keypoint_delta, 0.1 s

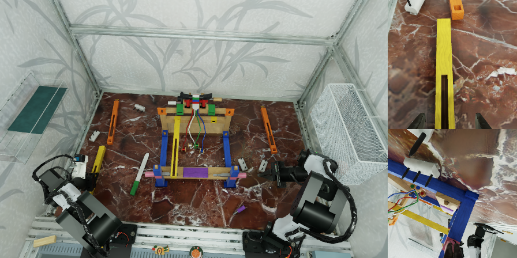R 277 867 375, -75 62 24, 3 39 -92, 0. L -435 906 393, 6 69 72, 100 -2 -7, 48. Camera 967, 0 82 57, 100 0 0

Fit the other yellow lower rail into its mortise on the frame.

R477501492481470500480472500 L496502498495505499486502495
